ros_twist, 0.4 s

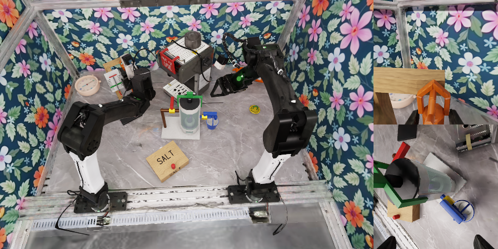R 328 -183 261, 13 60 -79, 53 -72 -46, 73. L 487 198 259, 81 58 0, 58 -81 -1, 29. Camera -188 -35 875, 53 -2 -85, -5 -100 -1

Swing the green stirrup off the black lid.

right_twist: {linear: {x: 0.008, y: 0.055, z: 0.039}, angular: {x: 0.11, y: -0.44, z: 0.51}}
right_gripper: {position: 0.074}
left_twist: {linear: {x: 0.000, y: 0.000, z: 0.000}, angular: {x: 0.00, y: 0.00, z: 0.00}}
left_gripper: {position: 0.030}
